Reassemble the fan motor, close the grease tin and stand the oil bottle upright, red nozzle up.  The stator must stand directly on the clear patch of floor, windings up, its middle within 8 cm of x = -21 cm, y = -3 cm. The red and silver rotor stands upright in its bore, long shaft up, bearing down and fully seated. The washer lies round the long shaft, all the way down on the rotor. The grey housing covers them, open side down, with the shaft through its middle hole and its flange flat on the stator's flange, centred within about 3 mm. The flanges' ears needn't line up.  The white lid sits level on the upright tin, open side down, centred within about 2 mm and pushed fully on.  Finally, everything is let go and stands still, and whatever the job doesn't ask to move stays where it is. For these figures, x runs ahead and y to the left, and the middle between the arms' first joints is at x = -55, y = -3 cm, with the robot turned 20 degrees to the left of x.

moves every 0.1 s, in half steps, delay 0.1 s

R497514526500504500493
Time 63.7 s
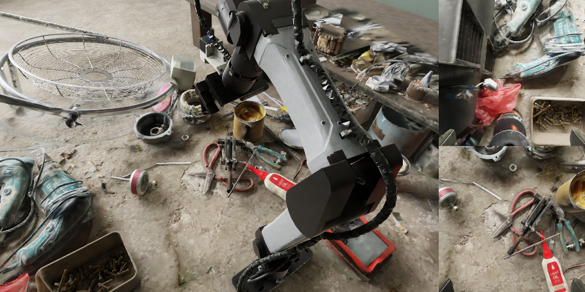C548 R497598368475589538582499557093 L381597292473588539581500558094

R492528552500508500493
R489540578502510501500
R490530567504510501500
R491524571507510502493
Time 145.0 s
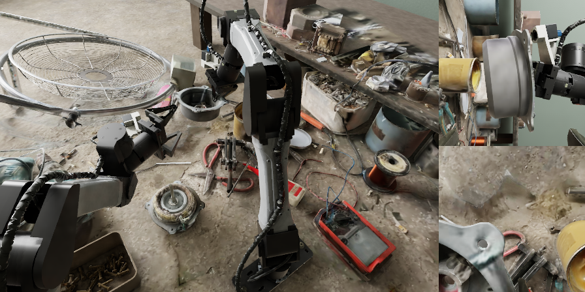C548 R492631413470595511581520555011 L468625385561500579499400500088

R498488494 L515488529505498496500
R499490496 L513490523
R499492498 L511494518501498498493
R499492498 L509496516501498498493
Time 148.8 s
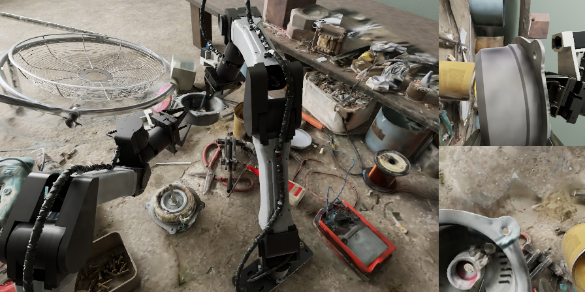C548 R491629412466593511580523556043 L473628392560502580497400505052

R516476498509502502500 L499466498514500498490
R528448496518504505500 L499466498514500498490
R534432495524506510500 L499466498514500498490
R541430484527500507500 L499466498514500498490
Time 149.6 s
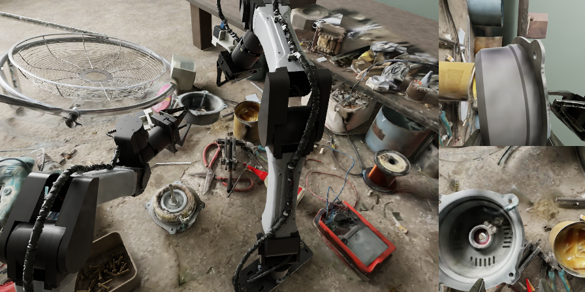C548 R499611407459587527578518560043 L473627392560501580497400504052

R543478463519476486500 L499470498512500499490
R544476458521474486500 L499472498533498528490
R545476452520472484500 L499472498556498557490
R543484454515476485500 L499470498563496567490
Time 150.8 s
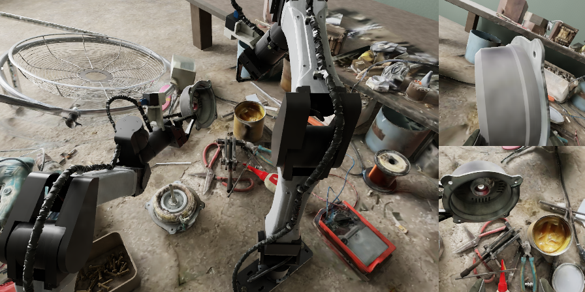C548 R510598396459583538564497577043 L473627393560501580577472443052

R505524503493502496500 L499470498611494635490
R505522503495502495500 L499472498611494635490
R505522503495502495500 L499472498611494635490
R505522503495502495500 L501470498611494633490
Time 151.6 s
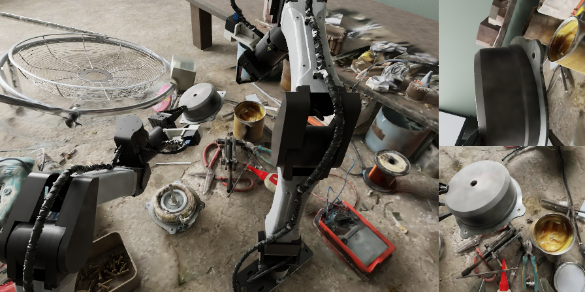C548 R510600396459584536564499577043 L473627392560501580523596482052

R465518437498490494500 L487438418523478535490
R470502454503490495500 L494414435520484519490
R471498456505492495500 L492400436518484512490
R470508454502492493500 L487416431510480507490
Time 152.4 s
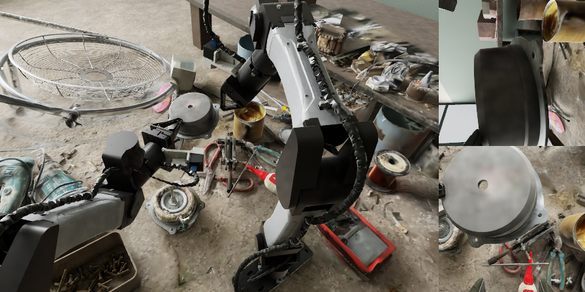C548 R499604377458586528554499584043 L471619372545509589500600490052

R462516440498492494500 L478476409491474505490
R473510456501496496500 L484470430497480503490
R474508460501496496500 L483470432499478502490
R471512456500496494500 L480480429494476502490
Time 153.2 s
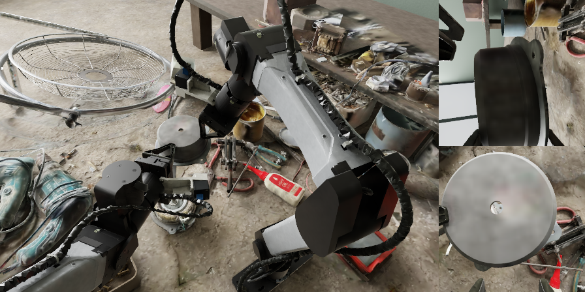C548 R488608358457588521543499590043 L469617349527521594496598479052

R461518445500494494500 L472504410487470499490
R474510462 L480498431491478498490
R473508464501500496500 L474512445493478498490
R470512459501500496500 L472534452493478498490
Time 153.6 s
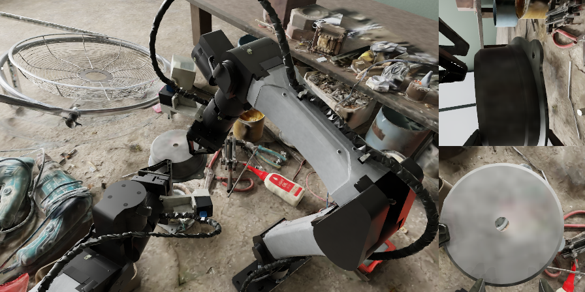C548 R483609348457589518536499593043 L468617337519526595496597474052

R459518443501496496500 L472552446492478500490
R474512466 L484556457496484499490
R488504495504510499500 L485546477503488495490
R496500516504512499500 L485536492508490491490
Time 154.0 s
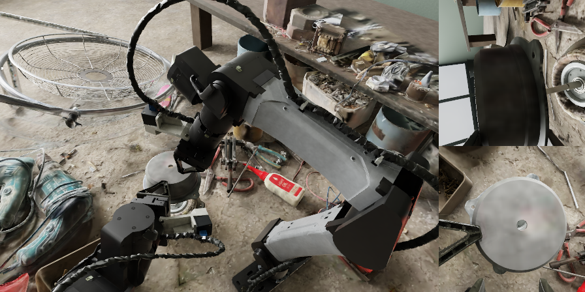C548 R478611338458590513530500595043 L465628330511534593494594466052

R498500515504510499500 L492512500512492490490
R498500515504508499500 L497502503514494490490
R498500513504506499500 L499494504516494489490
R498500513504506499500 L499498504514496490490
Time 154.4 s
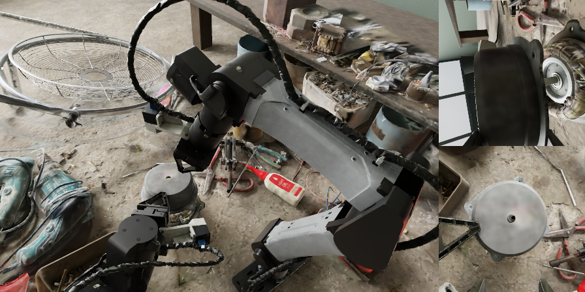C548 R478611339459590515533499594043 L464635329508535593494594465052

R498500513 L499502502510496491490
R498500513 L499498502510498491490
R498500513 L501496502512498490490
R497500511 L498498501512498490490
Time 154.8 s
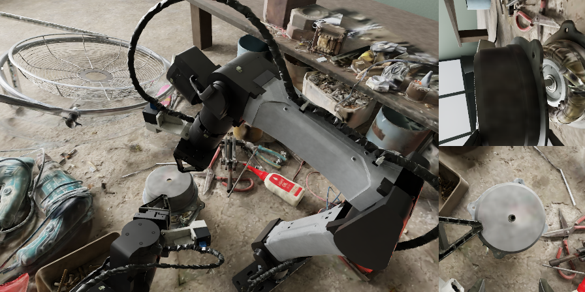C548 R478611339459590515533499594043 L464638329508535594495594466052

R495500512 L498500501510498491490
R495500512 L498494501510498491490
R496500509 L501488502510498491490
R496500509 L500484500510498491490
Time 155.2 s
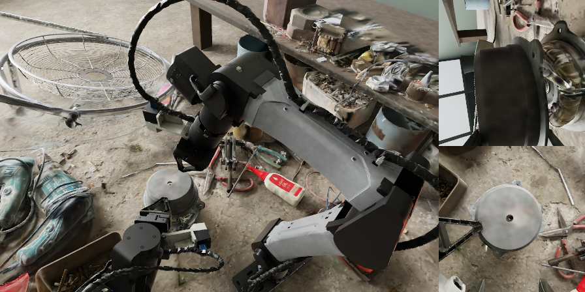C548 R478611339459590516534499594043 L464641329508534594495594466052

R496500509 L498484501510498491490
R496500509 L498486499508498491490
R496500509 L498486499508498491490
R496500509 L498488499507498494490
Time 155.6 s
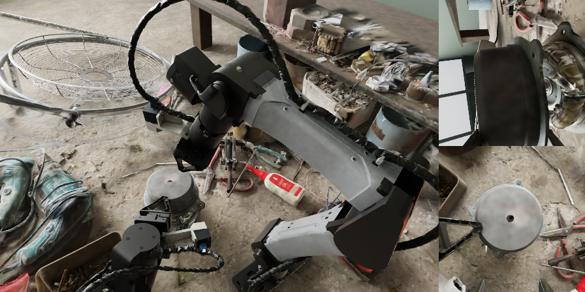C548 R478611339459590516534499594043 L464640330508533594496594467052

R496500507 L498488499507498494490
R495500505 L498488499507498494490
R497500503 L498488499507498494490
L498488499507498494490
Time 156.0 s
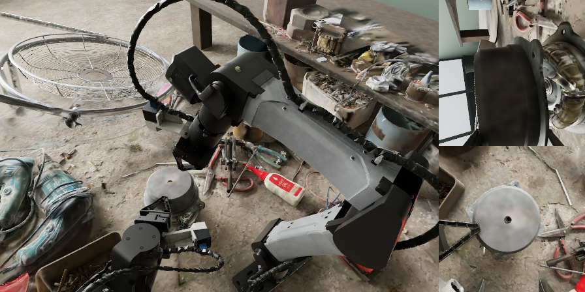C548 R478612340460590517535498594043 L464640330508533594496594467052

L498488499507498494490
L498488501507498494490
L498490501505498495490
L500490500
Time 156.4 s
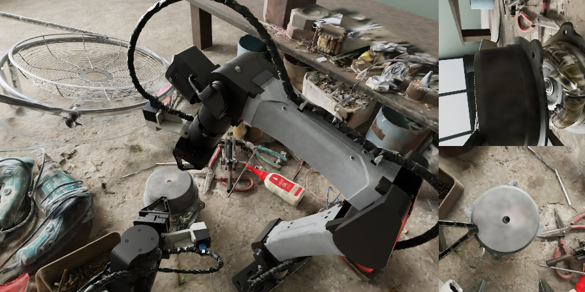C548 R478612340460590517535498593043 L464640329508531595497595469052

L498492501
L498494501
L500494500
L500494500
L500494500
L500494500
L500494500
L500494500
L500494500
L500496500
L500496500
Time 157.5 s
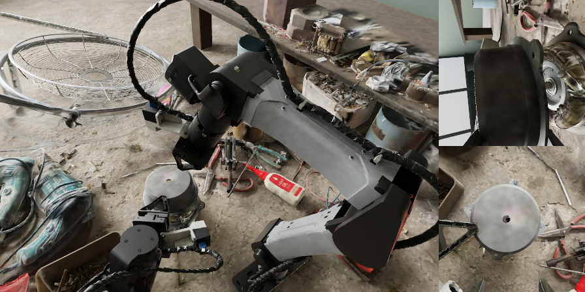C548 R477612340460590517535498594043 L464639330508530595499595470052

L501496498
L503496495
L503496495
L501498496
L499496498
L499496498
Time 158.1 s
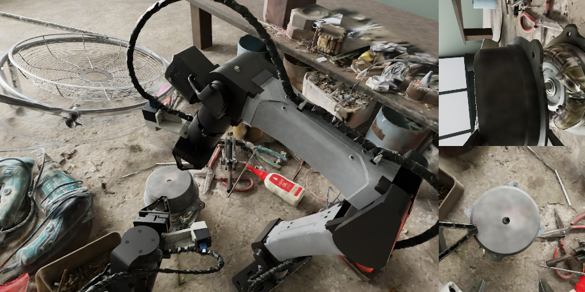C548 R477611340460590517535498594043 L464639329508530595499595470052

L499494498
L499496498
L499496498
L499496498
L499494498
L499494498
L499494498
L500496500
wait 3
L500504500
L499510498
L500516500
L500520500
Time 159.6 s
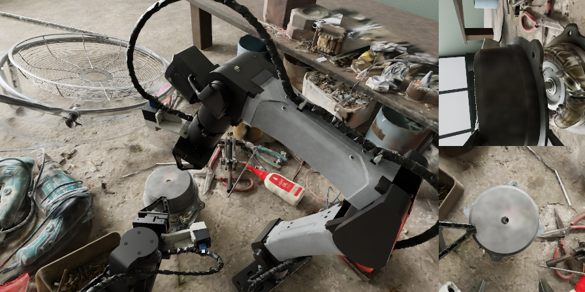C548 R477611340460590517535498594043 L464639329508529595499596471052

L502524501
L502526501
L502526501
L501526502
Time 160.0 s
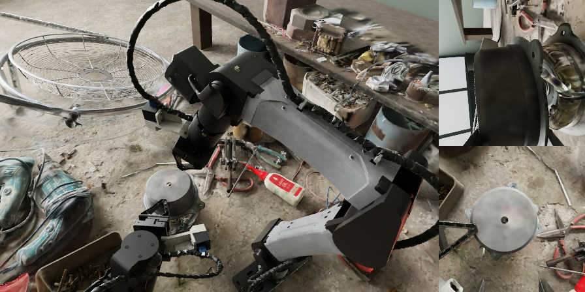C548 R477611340460590517535498594043 L464642329508530595499595470052

L501524502
L502524501
L501528502
L500532500
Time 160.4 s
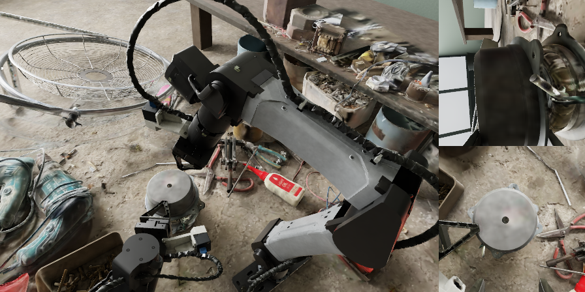C548 R477611340460590517535498594043 L464643329508528596500596472052

L499538498495502504490
L499540496493502504490
L499536498495502504490
L502530499
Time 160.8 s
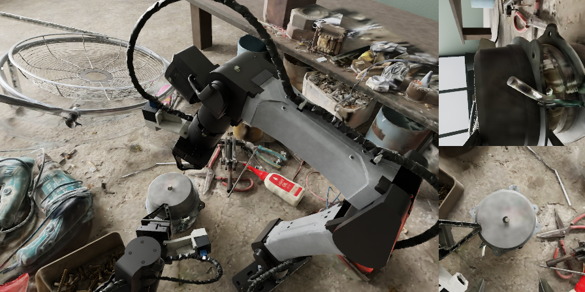C548 R477611340460590517535498594043 L464647329508528596500596472052

L502532499
L499534498
L499534498
L499536496
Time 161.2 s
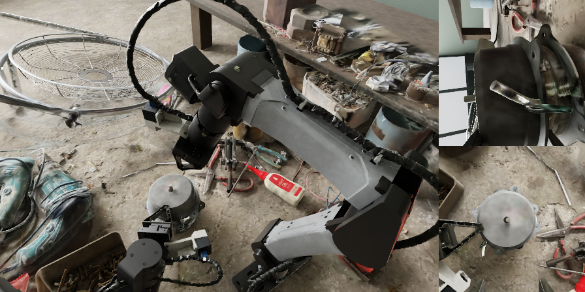C548 R477611340460590517535498594043 L464649329508528596500596472052

L499538496495502504490
L499538496495502504490
L499540496493502504490
L501540496493502504490
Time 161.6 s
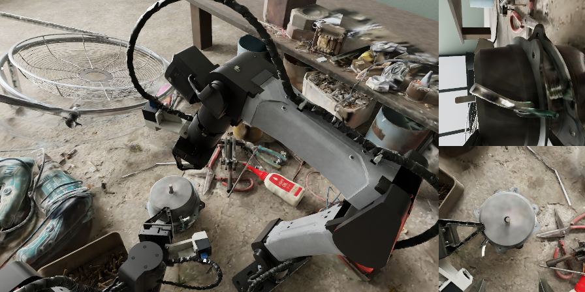C548 R477611340460590517535498594043 L464652330508527596501596473052

L500542494493502504490
L500542494493502504490
L500544492493502504490
L500542492493502504490
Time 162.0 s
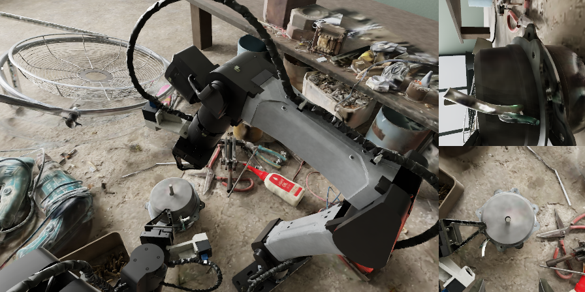C548 R477611340460590517535498594043 L464654330507527596501596473052

L500542492493502504490
L500548492491504505490
L500554492487504506490
L499558490486504508490
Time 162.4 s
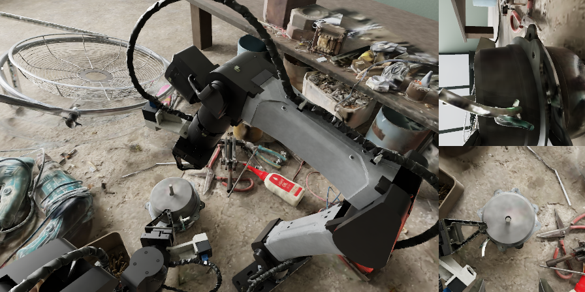C548 R477611340460590517535498594043 L464655330507523597503597477052

L497558488484504509490
L497558488482504511490
L500500500500500500490
L500500500
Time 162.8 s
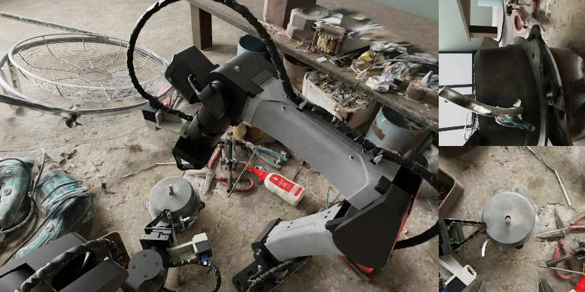C548 R477611340460590517535498594043 L464655330508520598505598480052

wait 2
R523502523501514502500 L499502498
R544502544501528502500 L500504494
R546504543501530502500 L500504494
R552504543503532503500 L499504496
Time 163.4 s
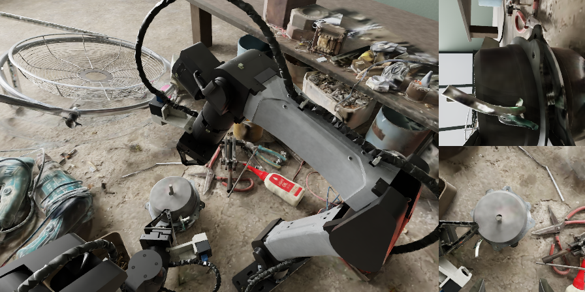C548 R481611345461590521544498590043 L464654330508520598505598480052

R556508544503534503500 L499502498
R551508540502532501500 L499500498
R554510543501534502500 L499500498498500501514
R557510548501536502500 L499502498498500501512
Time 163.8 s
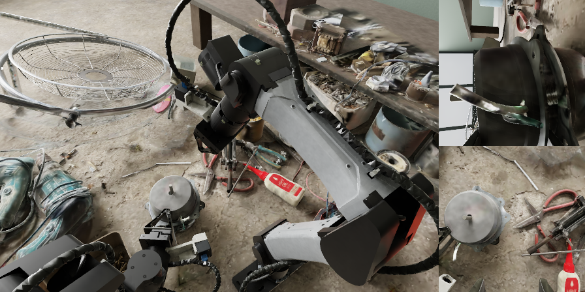C548 R489611352465589530559497580043 L464653330508519598505598480052

R551512541501532502500 L499506498496500501511
R552512543501534502500 L497510490
R553514547501538504500 L497512482495500504500
R544514539501532502500 L497516482495500504500
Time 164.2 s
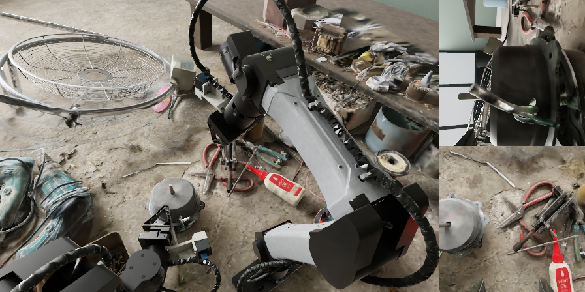C548 R497611359470588537573496568043 L464652330508518598506598482063

R551518546499538502500 L498518478493500504500
R554522551499542502500 L497518476493500504500
R565526559499552502500 L497508461493502504500
R569530559501556502500 L494496450495500504500
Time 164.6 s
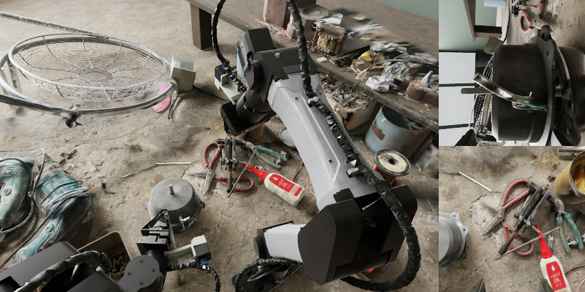C548 R505612367477587543585497552043 L464651327508518598506598482063

R566530556501556502500 L493486440493500504500
R566530556501558502500 L490492434488498508500
R565532554501560502500 L487518454482498511500
R565534552501560502500 L484546473478496517500
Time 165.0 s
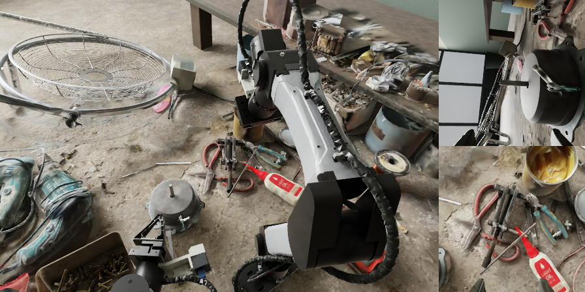C548 R514616375488587547596498527043 L465639319511509599513599490063

R564536548500562500500 L487572489473496522500
R563536546500562500500 L489574491475498522500
R563538545500564500495 L491564492478498519500
R565540540500564500495 L491558492480500516500
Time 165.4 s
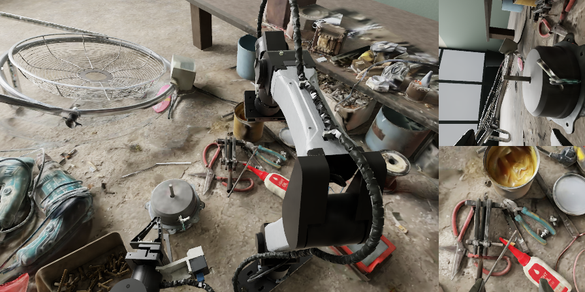C548 R522620382501588548600499500043 L464640317509511599511599488063

R564544536500566500500 L493550491482500516500
R564544534500566500500 L493548491484500515500
R561546532500566500500 L493548491483500513500
R561546531500566500500 L493546491483500513500
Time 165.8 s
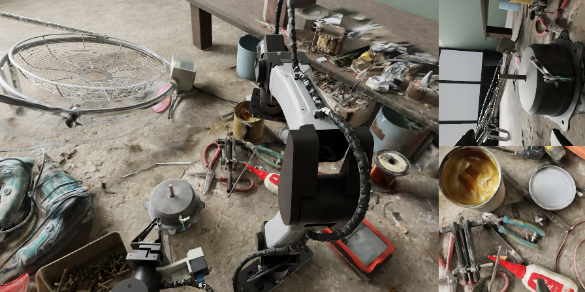C548 R529626388514588545596500471039 L463641317509512599510599487063

R562544528500566500495 L494546493483500513500
R562540528499566498495 L494546493483500513500
R562536528501566498500 L496544493483500513500
R561530531503566497500 L496544493485500513500
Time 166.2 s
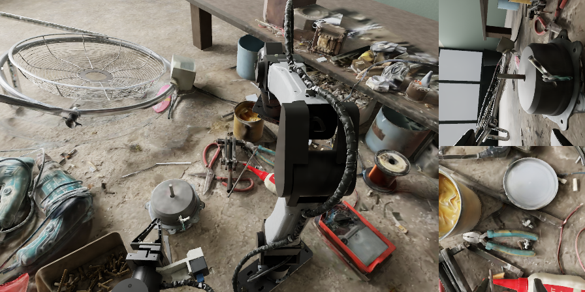C548 R535635393525590536583499445035 L463642317508513599510599486063

R549516519505550496500 L496542493485500513500
R546516516503546495500 L496542493485502513500
R544514515503544495500 L496542493485502513500
R546518514501542496500 L496542493485502513500
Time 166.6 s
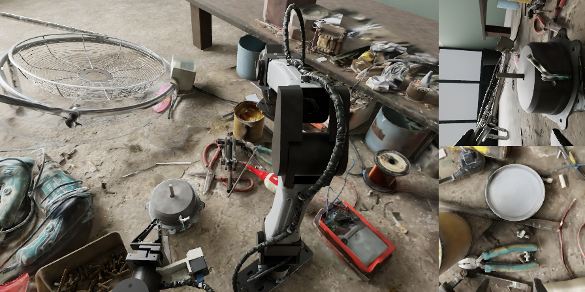C548 R540639397532590530568500427035 L463642317508513599510599486063

R538516504496532495500 L496542493485502513500
R537514498496530495495 L496542493485502513500
R532510497496526495495 L498542492485502513500
R534514495495526495500 L498540492487502512500
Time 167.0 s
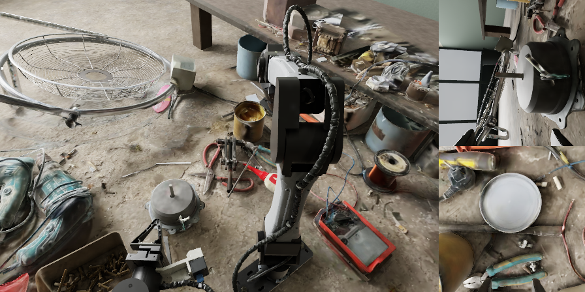C548 R543641400535590526558501418032 L463642317508514599509598485063

R533516493493526496500 L498532494488502510500
R533516491492524494500 L499528496490502509500
R533516491492524494500 L499522498491502507500
R530512487492520494500 L501520498493502506500
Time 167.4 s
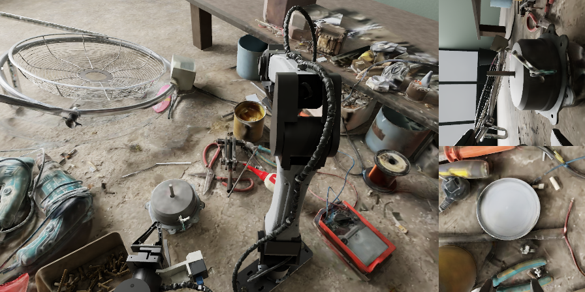C548 R545643402537590523550502413030 L463645317508517598507598483063

R527510486492516494500 L501520498493502506500
R524506483492512494500 L501518498493502506500
R522504483492508494500 L499518498493502506500
R522504483492508494500 L499518498493502506500
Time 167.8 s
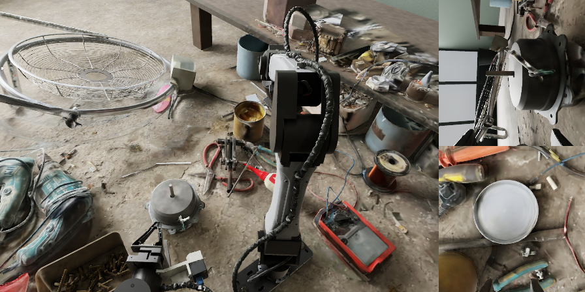C548 R546643403538590521545502411030 L463645317508517598507598483063

R522504483492506494500 L501518498493502506500
R520506484492506494500 L501518498493502506500
R520506484492506494500 L501518498493502506500
R520506484492506494500 L501518496493502506500
R520506484492506494500 L501518498493502506500
R520506484492506494500 L499516498493500506500
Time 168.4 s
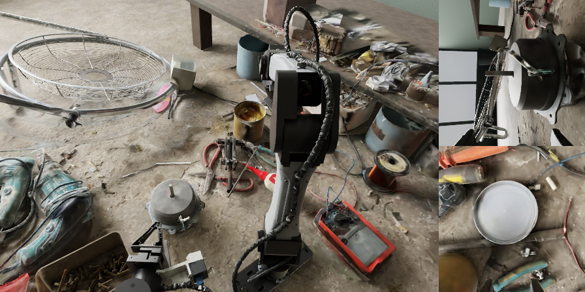C548 R546643403538590521545502411030 L463645317508517598507598482063

R516506485492504494500 L499514498495500505500
R511504488495504495500 L499514498495500505500
R505502495 L499510498
R503502495 L502510499
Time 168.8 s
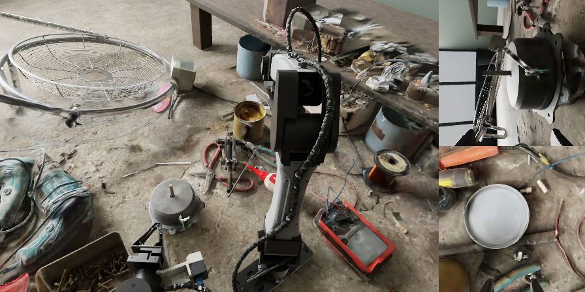C548 R548644401540590518543499410030 L462646317507518598506598481063

L501510498
L501510498
L502510499
L502510499
L502510499
L502510499
L502508499
L502508499
L502508499
L502508499
L502508499
R518526499494504508500 L502506499
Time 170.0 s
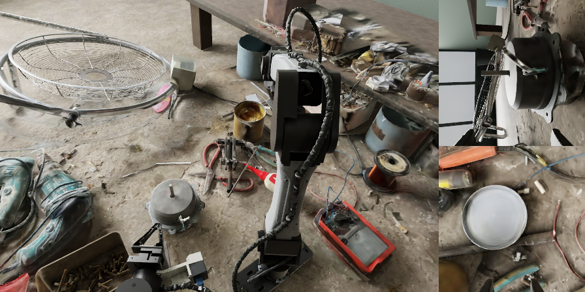C548 R549644401541590517542498409030 L462646316507519598506598481063

R535550498487510514500 L502506499
R545566498483512521500 L502504499
R542572502484512525500 L502504499
R531562508489508526500 L502504499
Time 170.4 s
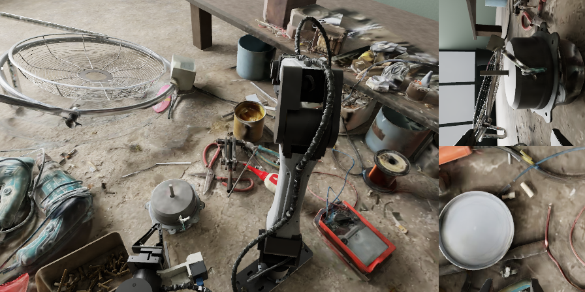C548 R556652399538592506535492406030 L462646316507519598505598481063

R524552510492506523500 L502504499
R509534510495500518500 L502504499
R503530512498498515500
R500526515501496510500
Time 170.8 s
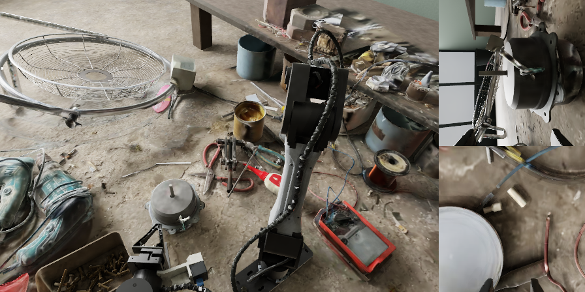C548 R562661398530595498529489405030 L463647316507520598505598480063

R500526515503496510500
R500522515502496508500
R500520515504496507500
R498520513504494505500
